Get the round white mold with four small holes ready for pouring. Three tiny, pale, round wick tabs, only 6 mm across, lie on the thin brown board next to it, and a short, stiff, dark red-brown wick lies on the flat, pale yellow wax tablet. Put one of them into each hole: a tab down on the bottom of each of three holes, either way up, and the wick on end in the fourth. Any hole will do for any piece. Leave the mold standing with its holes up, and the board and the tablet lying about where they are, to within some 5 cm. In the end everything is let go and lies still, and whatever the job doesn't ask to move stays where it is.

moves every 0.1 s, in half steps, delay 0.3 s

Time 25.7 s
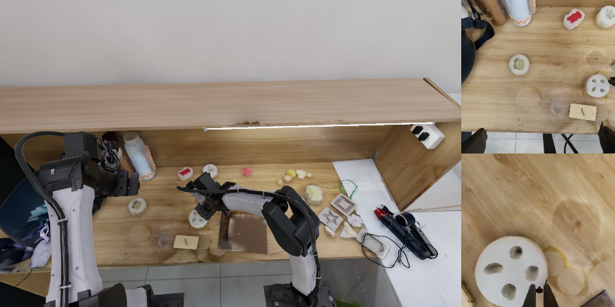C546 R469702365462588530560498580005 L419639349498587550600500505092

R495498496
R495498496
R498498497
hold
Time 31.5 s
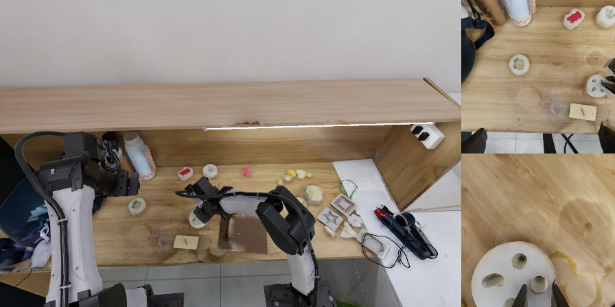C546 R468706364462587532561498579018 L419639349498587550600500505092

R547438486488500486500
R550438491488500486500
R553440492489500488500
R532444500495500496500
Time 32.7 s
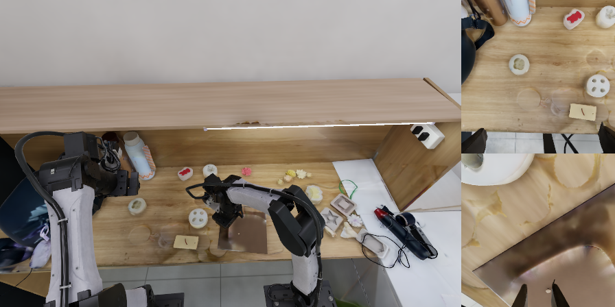C546 R494704350497600502561501579018 L419639349498587550600500505092

R528514495
R525508494
R519498499
R516490501506500505500
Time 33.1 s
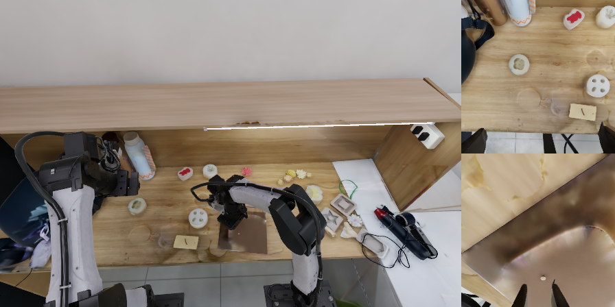C546 R500707348501600497561502579018 L419639349498587550600500505092

R512484504506500505500
R512484504507500507500
R511486505507500507500
R511486502506500505500
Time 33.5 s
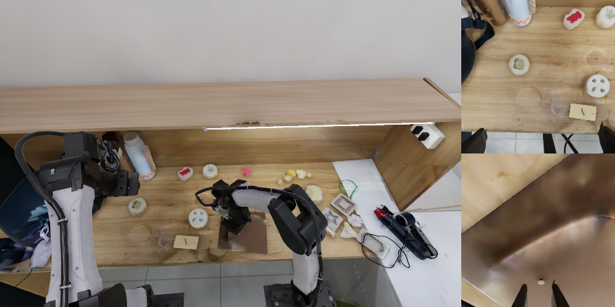C546 R503711346503600495561502579018 L419639349498587550600500505092

R506480505506500505500
R500478507506500505500
R498476511507502507500
R497476510507502507500
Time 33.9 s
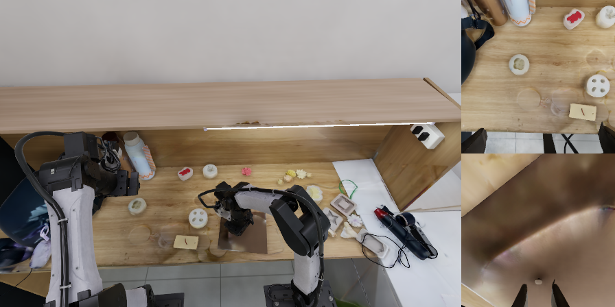C546 R505713345503600496561502580018 L419639349498587550600500505092

R499476508506502505500
R499474508506502505500
R499480508506502505500
R501488504
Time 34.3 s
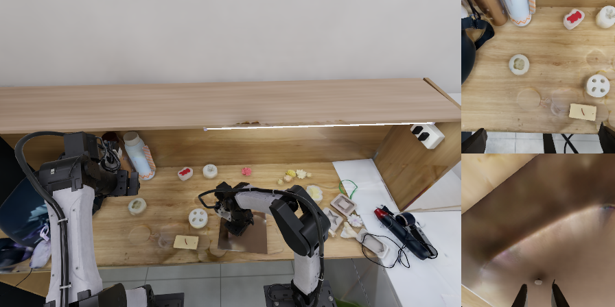C546 R506713345503600496560502580018 L419639349498587550600500505092

R501494502
hold
hold
R502510496
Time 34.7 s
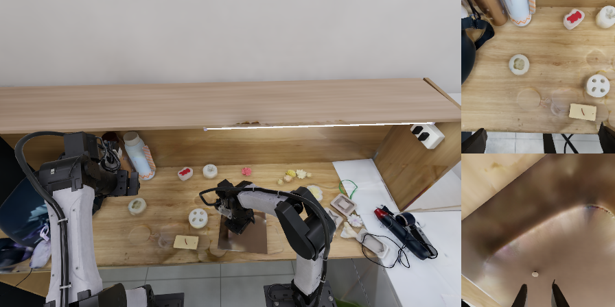C546 R505710346500600499561501579018 L419639349498587550600500505092

R501516494
R500520493
R500518493
R500520493
R499522496
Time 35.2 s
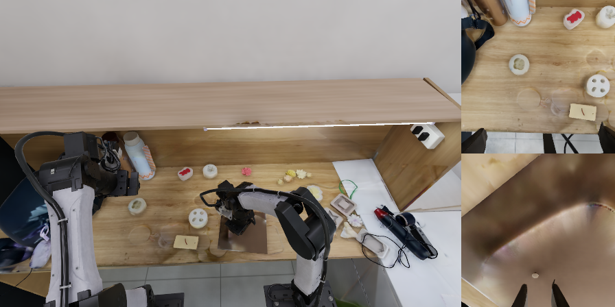C546 R506711346500600499561501579018 L419639349498587550600500505092

R498518497
R499516496
R499518496
R499516496
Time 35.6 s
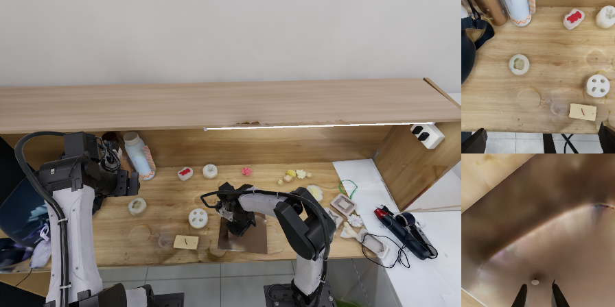C546 R506713345499600500561501579018 L419639349498587550600500505092

R499516496
R501514494
R499514496
R499514496
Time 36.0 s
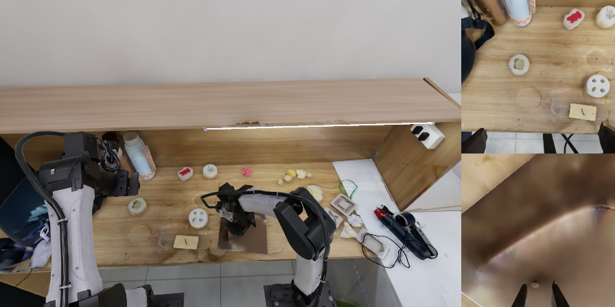C546 R506713345499600500561500579018 L419639349498587550600500505092

R499514496
R501514494
R501512494
R499508496
R499504498
hold
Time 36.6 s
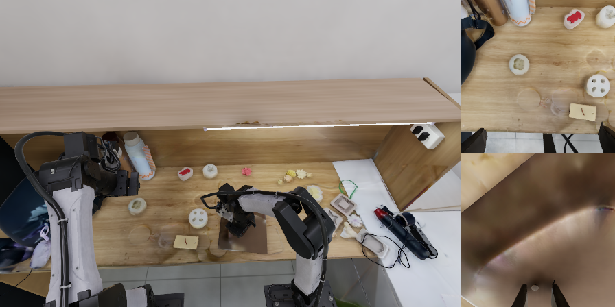C546 R506714345499600500561501579018 L419639349498587550600500505092

hold
R499502498497498500488
R500500500497498500488
R500498500
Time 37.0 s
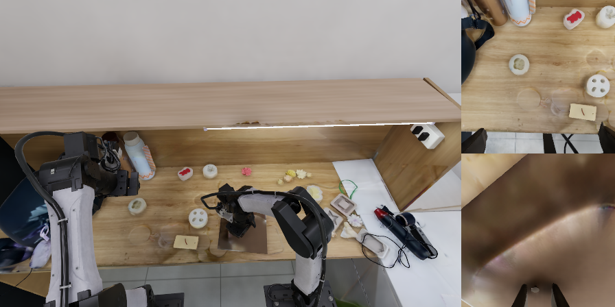C546 R506715345500600499562501579018 L419639349498587550600500505092

hold
hold
hold
hold
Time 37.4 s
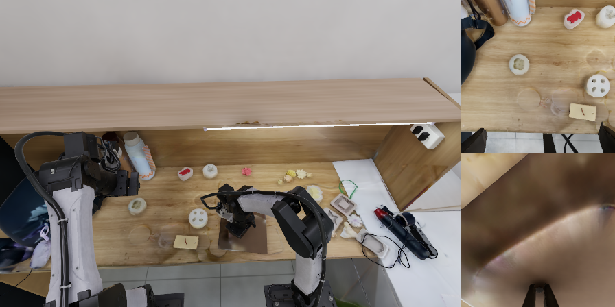C546 R506715345500600499562501579006 L419639349498587550600500505092

hold
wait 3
R500498503501500502507
hold
R498494501
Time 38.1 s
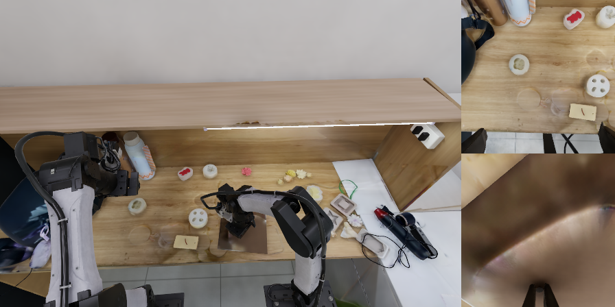C546 R506715345500600499561501579006 L419639349498587550600500505092

R497488502
R496476505
R493464507
R480446514509500509500
R468432518516500516500
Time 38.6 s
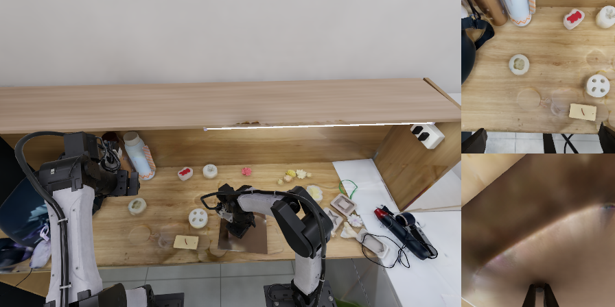C546 R507715345501600498561501579006 L419639349498587550600500505092

R438420527523502525500
R409408531527502535500
R394418531526502536500
R396434527523504535500
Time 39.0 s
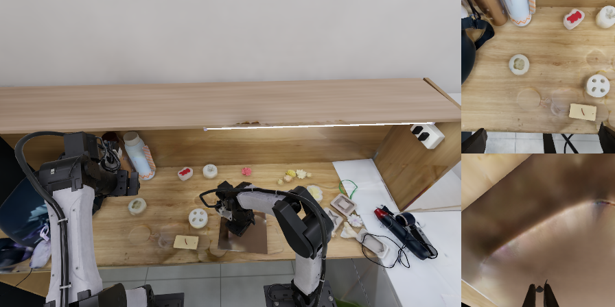C546 R505711345501600498561501580006 L419639349498587550600500505092

R400444525522506534500
R428456517515506524500
R427466515512506524500
R419476521513506525500
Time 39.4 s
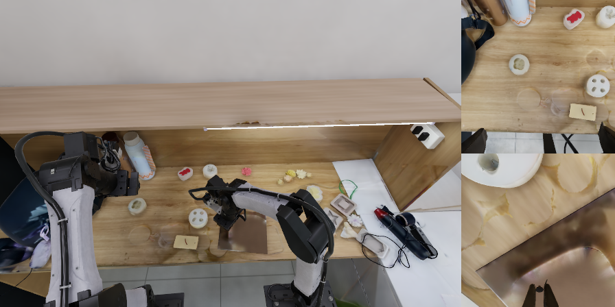C546 R491702350487599510559500581006 L419639349498587550600500505092

R409480521514506527500
R429484511510506520500
R441488510508506519500
R446492514510506517500
